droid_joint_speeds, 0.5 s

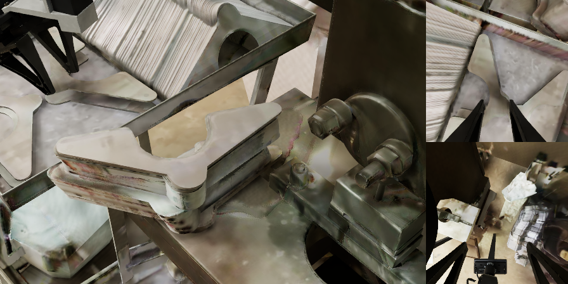R joints -12 78 99 -84 -6 -11, 279 -352 303, 47 1 -88, 1 -100 -1, 93. L joints 23 127 93 -69 30 115, 368 373 24, 1 -53 -85, -100 -1 -1, 41. Camera -26 -47 460, 62 34 -70, 49 -87 0

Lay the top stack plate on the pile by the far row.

[0.00, 0.00, 0.00, 0.00, 0.00, 0.00, 0.00, 0.00, 0.01, 0.01, -0.02, 0.01, 0.00, 0.68]
